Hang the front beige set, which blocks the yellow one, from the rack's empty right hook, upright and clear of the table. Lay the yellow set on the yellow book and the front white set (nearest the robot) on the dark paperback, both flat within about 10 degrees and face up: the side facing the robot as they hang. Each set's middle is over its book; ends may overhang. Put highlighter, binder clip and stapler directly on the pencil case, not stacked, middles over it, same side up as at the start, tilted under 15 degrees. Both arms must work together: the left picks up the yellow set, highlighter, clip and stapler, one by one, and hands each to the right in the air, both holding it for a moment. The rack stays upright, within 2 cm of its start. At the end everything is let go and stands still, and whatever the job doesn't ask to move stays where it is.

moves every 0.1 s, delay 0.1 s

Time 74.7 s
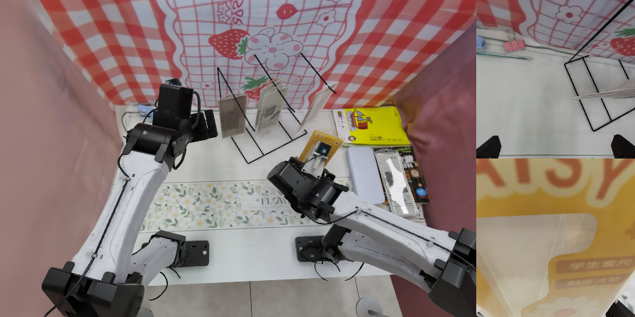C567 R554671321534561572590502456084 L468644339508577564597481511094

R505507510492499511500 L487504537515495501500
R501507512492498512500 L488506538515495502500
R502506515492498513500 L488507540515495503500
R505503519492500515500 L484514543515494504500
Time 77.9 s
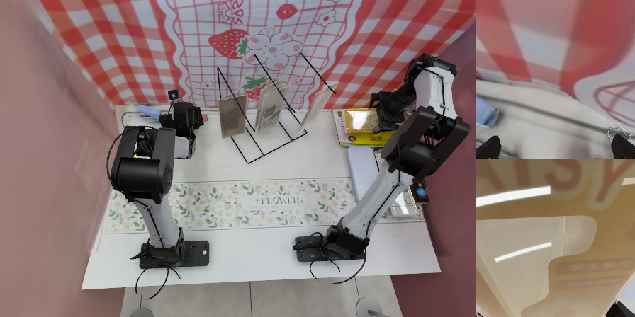C567 R615680363489599506498506400084 L446689378472550582595503530094

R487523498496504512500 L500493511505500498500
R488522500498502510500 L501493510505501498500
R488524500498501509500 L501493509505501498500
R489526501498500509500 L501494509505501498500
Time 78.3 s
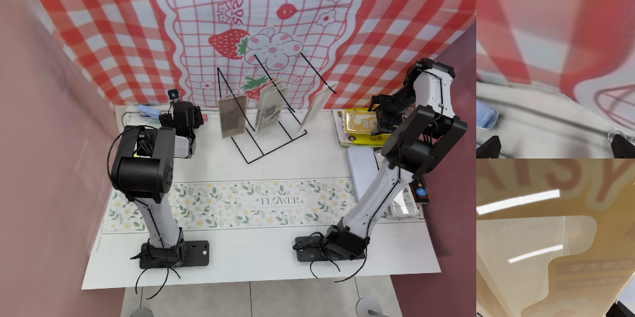C567 R615684363486599503493502400084 L446689379472549582595503531094

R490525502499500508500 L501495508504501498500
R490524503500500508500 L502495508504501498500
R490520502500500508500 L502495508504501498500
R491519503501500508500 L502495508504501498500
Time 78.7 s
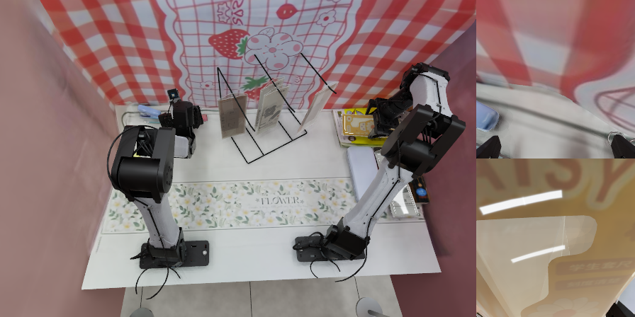C567 R615688362485599502492500400084 L446688379472549583595502531094

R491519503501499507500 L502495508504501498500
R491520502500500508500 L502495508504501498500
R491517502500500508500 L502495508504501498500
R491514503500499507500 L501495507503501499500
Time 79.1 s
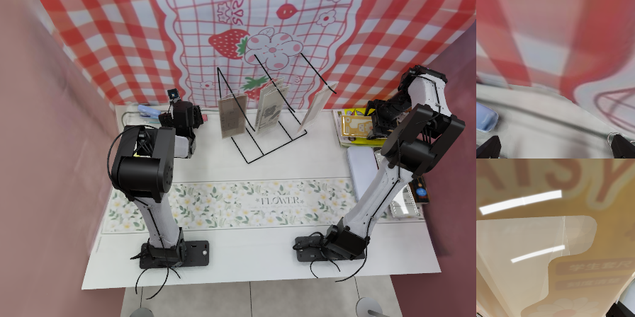C567 R615690363485599502492501400084 L446688379472548583595502531094

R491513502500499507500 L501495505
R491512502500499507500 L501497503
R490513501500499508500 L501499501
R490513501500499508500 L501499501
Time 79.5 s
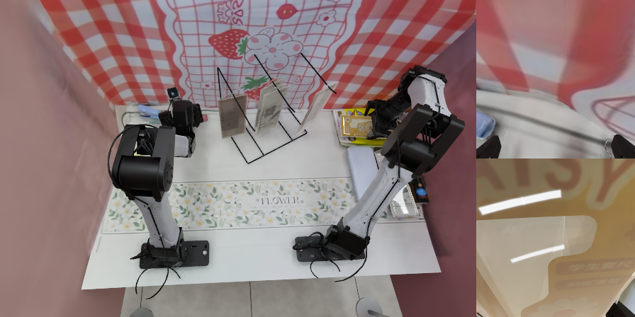C567 R615690363485599502492501400084 L446687381473547584595501530094

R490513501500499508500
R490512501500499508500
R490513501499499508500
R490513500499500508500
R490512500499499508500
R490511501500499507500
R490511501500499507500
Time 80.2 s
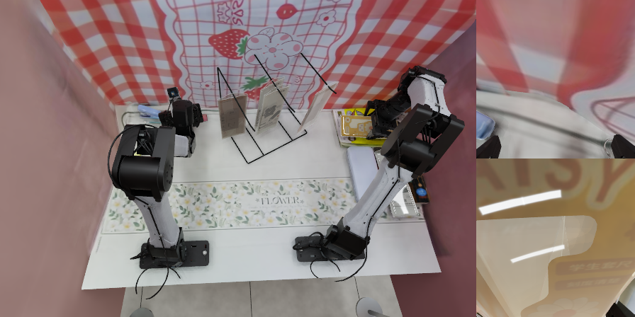C567 R615691363485599502492501400084 L446687381473547584595501530094

R490511501500499508500 L500497499500500499495
R490511500500499508500 L500495497500500499495
R490511501500499508500 L503491494500501500491
R490511500500499507500 L505486491499502500493
R490511500500499507500 L513487488496507499500
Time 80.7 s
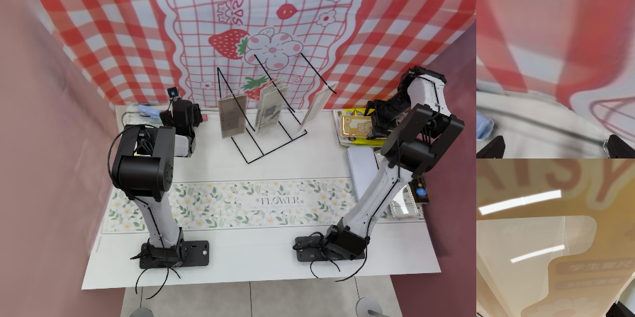C567 R615691363485599503492501400084 L446687381474547584596500530085

R490511500500499507500 L520488486494511499500
R490509501500499507500 L526498484491515500500
R490509502500499507500 L528507483489516500500
R491509501500500507500 L529512483488515500500
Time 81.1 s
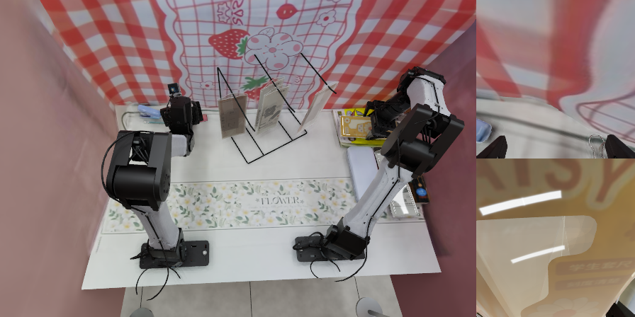C567 R614691363484599502492501400084 L449683380481549585597499522084

R492509501500500506500 L527510484490514500500
R493509501499500506500 L523506486492512501500
R493509500499499506500 L519501489494511501500
R493509500499499506500 L517499490495509501500
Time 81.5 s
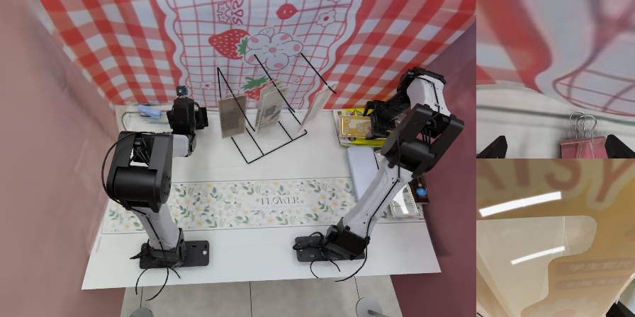C567 R614691363483599503492501400084 L455687378491556582599500511084

R493507501500499506500 L517497491496509500500
R493506501500500505500 L517495492497508500500
R493506501500500505500 L517493494497508500500
R494506500500500505500 L514492495498507500500
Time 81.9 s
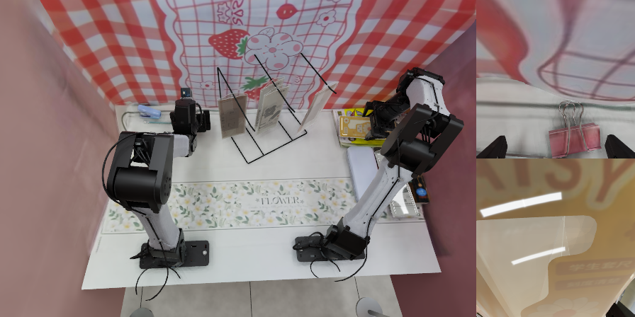C567 R614692363483598502492501400084 L459689376497560580600500504084

R494506500500499505500 L511490496499505501500
R494506501500499505500 L508489497500504501500
R494506501500499505500 L507489497501503501500
R494506501500500505500 L506488498501503500500
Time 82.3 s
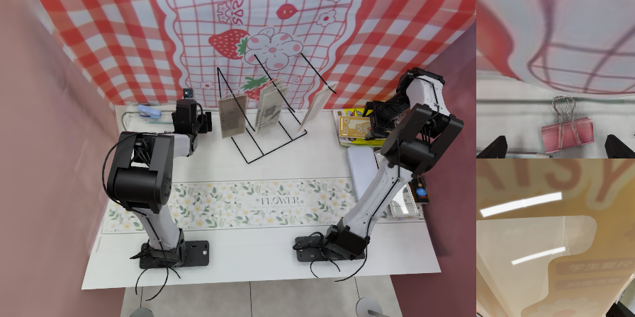C567 R614692363483598502492501400084 L460690375499562578600500501084

R494506501500500505500 L506488498
R494506501500500505500 L506488498
R494506501500499505500 L505488498
R494506501500499505500 L505488499
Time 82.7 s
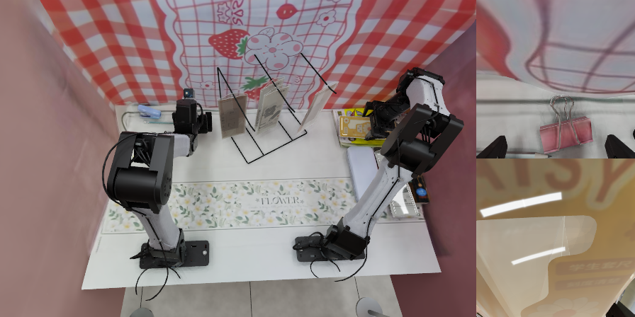C567 R614692363482598502492501400084 L460689375500562578600500500083

R494506500500499505500 L505490499
R495505500500500504500 L504495499
R496505500499500504500 L503499498
R496505500499500504500 L502500498
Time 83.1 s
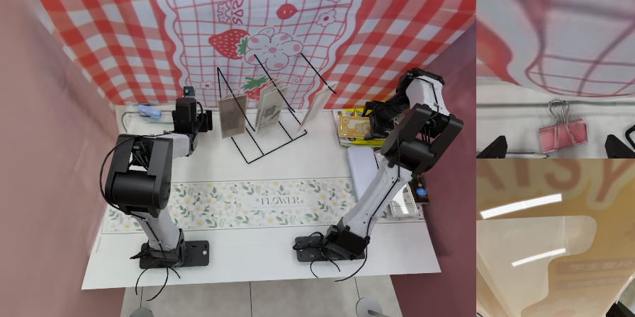C567 R613692363481598503492501400084 L461687375501561579600500500083

R496505500499499503500 L502499499
R496503500500499503500 L502499499
R496502500500499503500 L502499499
R496502500500500503500 L502499499
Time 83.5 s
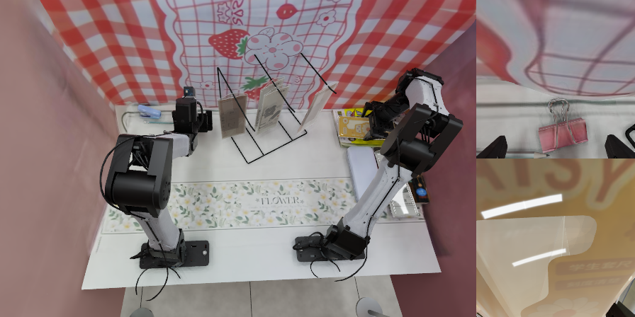C567 R613693363481598502492501400084 L461687375501561579600500499083

R496502500500500503500 L502499499
R496502500500500503500 L502499499
R496502500500499503500 L502498499
R496502500500499503500 L501498500
R497502500500499503500
R497502500
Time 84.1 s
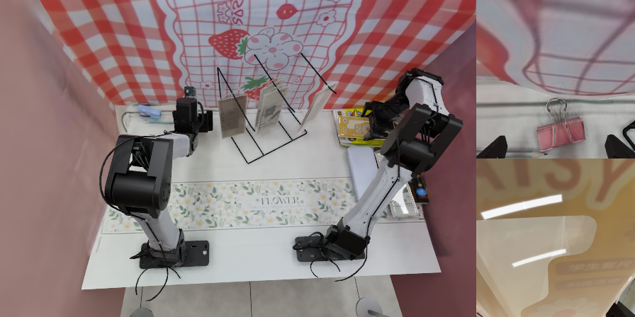C567 R613693363481598502492501400084 L462687375501561579600500499083

R497503500
R497503500
R497502499499500502514 L501503501500499500500
R497503499499500502512 L502506502500498500500
R498503499499499502508 L503514505500497500500
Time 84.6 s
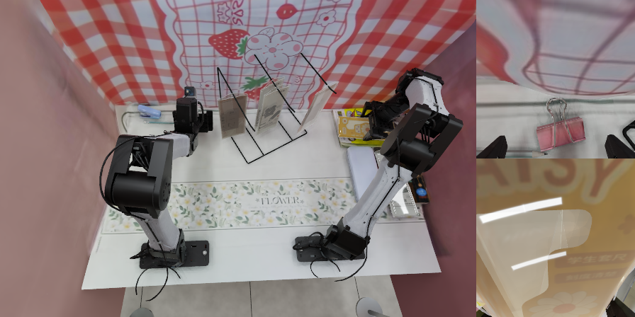C567 R613693363480598503492501400090 L462687375501561579600500498083

R498503499 L503521508500496500500
R498500499 L500527511500495500500
R497497499 L498530510500495500500
R497485499 L497523509501496500500
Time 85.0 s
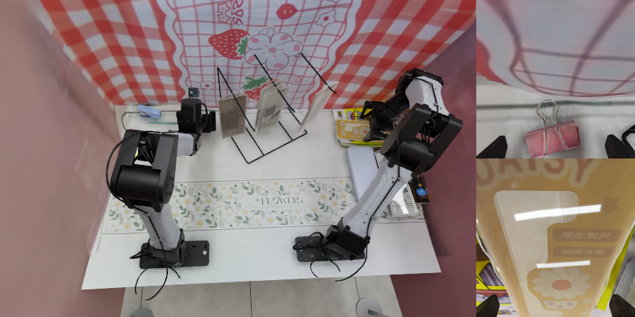C567 R613693363480598503492501400094 L464691377501562579600500499083

R498475499 L497516508502496499500
R498477499 L497510507502497499500
R496478496 L498508505501497499500
R494481493498500503500 L497509503
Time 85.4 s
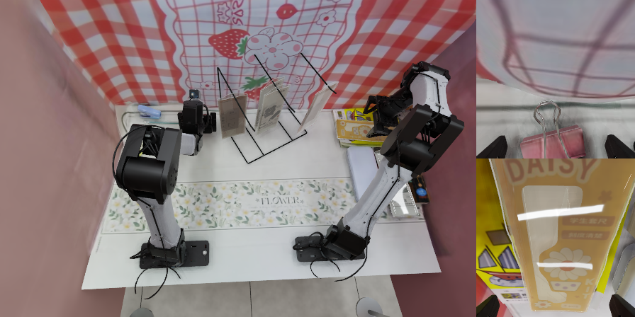C567 R614687364481598504492502400094 L464694378500561579600500500083

R495479494498500503500 L497510502
R496479496 L497511501
R497480497 L497511501
R496486496 L497512500
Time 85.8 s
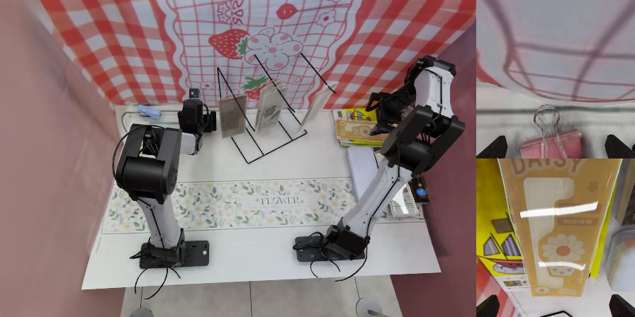C567 R613682364481598503492502400094 L464693379500561580600500500083

R496488495499499503500 L497512500
R496488496 L497511500
R497487497 L497507500
R497488498 L498507500
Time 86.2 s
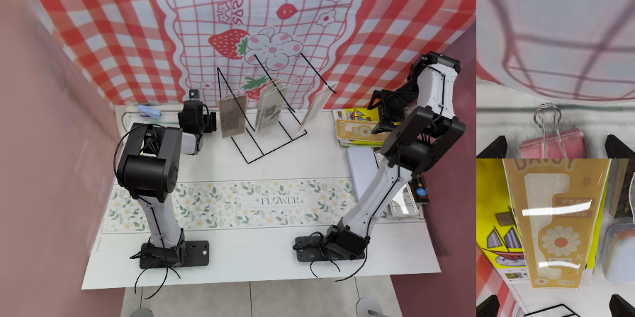C567 R613678363480598503492501400094 L464694379500561579600500501083

R497493497 L498507500
R496497497499499503500 L498507500
R496499497498499503500 L498507500
R497499498 L498507500
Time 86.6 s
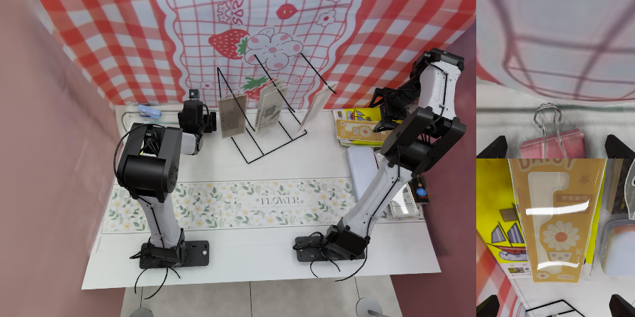C567 R613676363480598503492501400094 L464694379499561579600500501083

R497499499 L498506500
R497502498 L498505500
R497503498 L498505500
R497504498 L499504500
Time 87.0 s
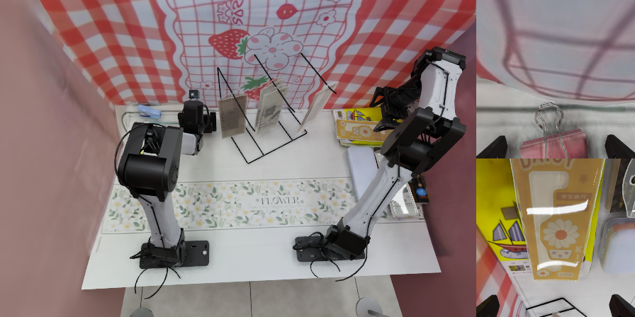C567 R613675363480598503492502400094 L463695379499561579600500501083

R497504498 L499503500
R497503498 L499503500
R497503498 L499503500
R497503498 L499503500
R497503498 L499502500
R497503498
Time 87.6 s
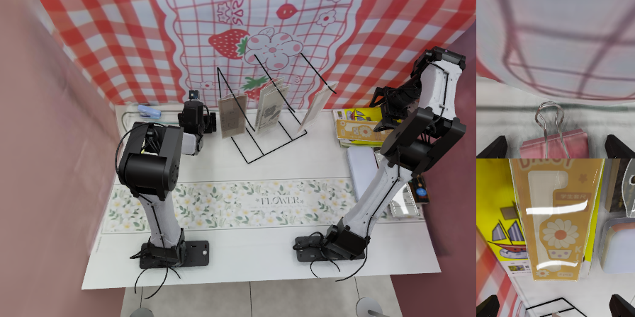C567 R613675363480598503492501400094 L463696379499561579600500502083

R498503499
R499503499
R500501500
hold
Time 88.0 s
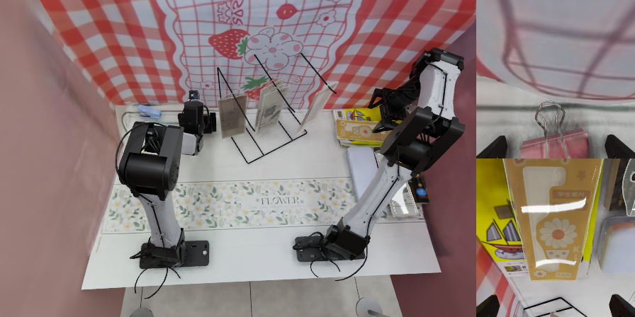C567 R612676363478598501492500400094 L463696379499561579600500502083

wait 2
L500501500500500500495
L500501500500500500495
L500501500500500500490
L500500500500500500490
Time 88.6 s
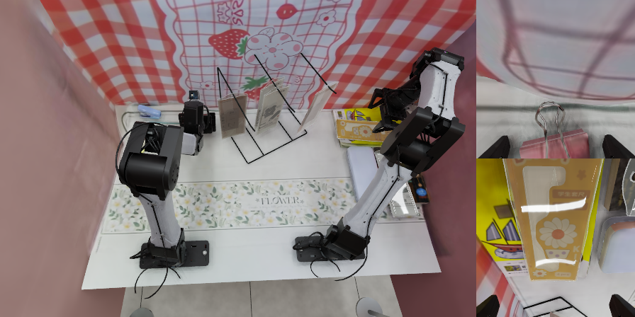C567 R612676363478598501493500400094 L463696379498561579600500502077

L500500500500500500490
L500500500500500500490
L500500500500500500490
L499500500500500500490
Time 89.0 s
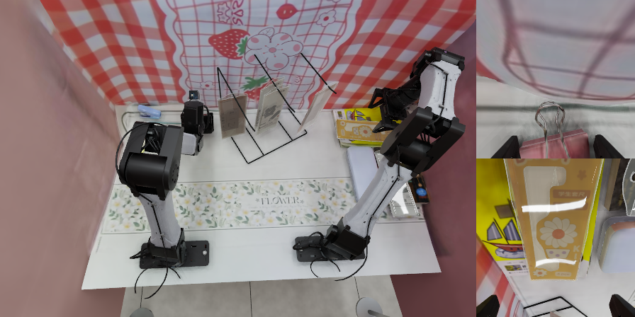C567 R612676363478598502493500400094 L463696379498561579600500502062

L500500500500500500490
L500500500500500500490
L500500499500500500490
L500500499500500500495
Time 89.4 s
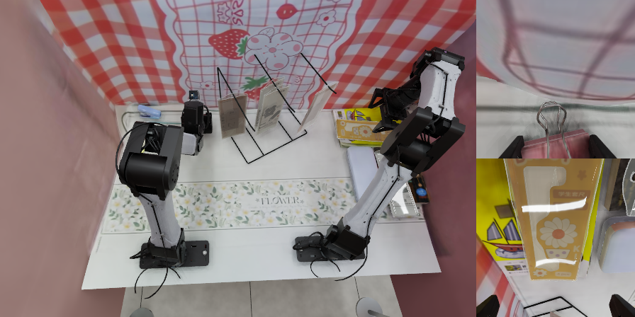C567 R612676363478598502493500400094 L463696379498561579600500502055

L500500500500500500495
L500500499500500500495
L500500500500500500505
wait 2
R500499500501500500495 L500498500
R500500500500500500495 L500495500501500500500
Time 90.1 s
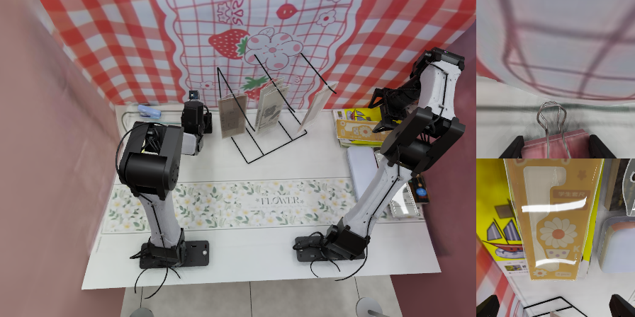C567 R612676363478598502493500400093 L463696379498561579600500502055

R500500500500500500490 L500489502503500500500
R500500500500500500490 L500482503505500500500
R500500500500500500490 L500475505506500499500
R500500500500500500490 L501468505508500499500
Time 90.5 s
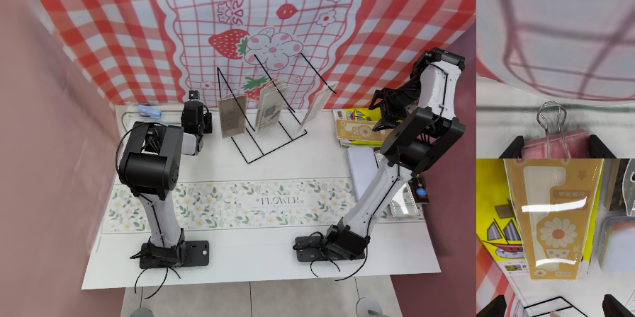C567 R613676363478597502493500400081 L463696379498561579600500502055

R496498498501499500490 L501460501508501500500
R492497496502497501490 L502455496509502500500
R481493490505492502490 L504460480507505503500
R474484488509488502490 L505472463504508506500
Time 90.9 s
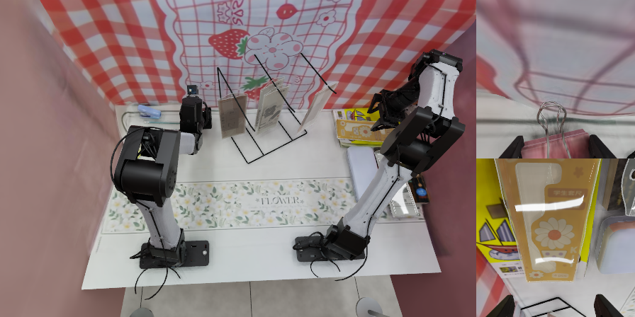C567 R611679361475597499494497400066 L463687380499555584600499502055

R476475492513489500490 L506484462501509507500
R477469497516488499490 L508488461502511509500
R473473497516486500490 L510489461502513510500
R468478493514485502490 L512491454502515511500
